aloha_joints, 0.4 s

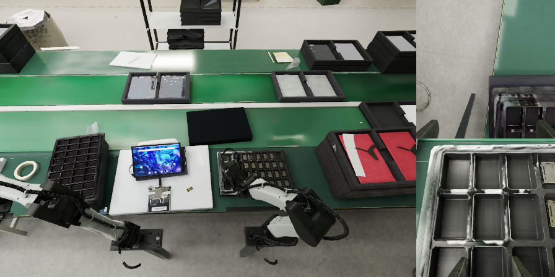R joints 39 76 31 -13 22 31, 268 -148 50, 61 1 -79, 2 -100 0, 40. L joints 74 110 113 -77 -7 -22, 95 689 210, -4 29 -96, 99 12 -1, 88. Camera -146 -5 990, 55 -2 -83, -3 -100 1
[1.295, 1.924, 1.966, -1.341, -0.121, -0.384, 0.93, 0.672, 1.334, 0.534, -0.220, 0.381, 0.546, 0.42]

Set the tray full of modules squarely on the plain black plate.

[1.295, 1.924, 1.966, -1.341, -0.121, -0.384, 0.94, 0.674, 1.314, 0.514, -0.187, 0.419, 0.536, 0.26]
